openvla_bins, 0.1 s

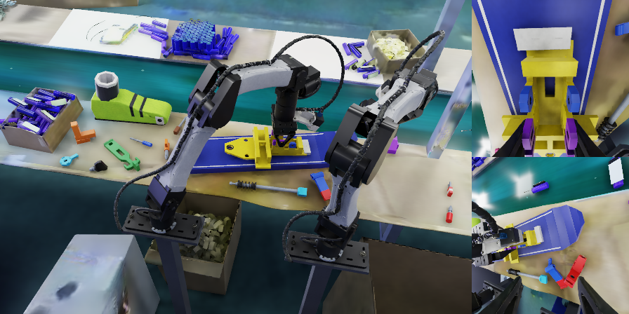R 336 -81 1124, -34 18 92, 86 45 23, 64. L 134 -58 1252, -4 68 73, 3 73 -68, 49. Camera 970, 0 -67 -74

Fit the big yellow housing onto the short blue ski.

128 128 128 128 128 128 174 128 129 129 128 129 127 16
